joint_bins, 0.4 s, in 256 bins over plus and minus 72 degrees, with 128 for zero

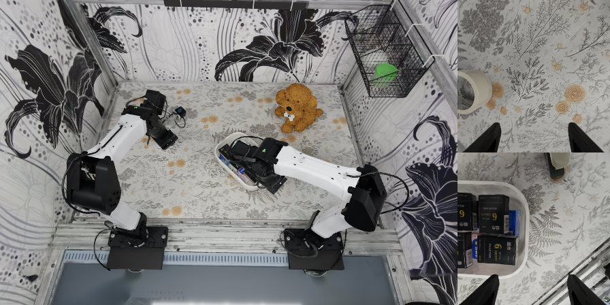R joints 57 83 68 -77 19 103, 172 -140 152, 27 -21 -94, -70 -71 -4, 69. L joints -12 89 69 -50 1 35, 341 231 139, 35 -7 -93, -69 -69 -20, 68. Camera -191 -4 940, 50 0 -86, 1 -100 1

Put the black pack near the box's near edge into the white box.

128 129 129 128 128 128 193 128 128 128 128 128 128 191
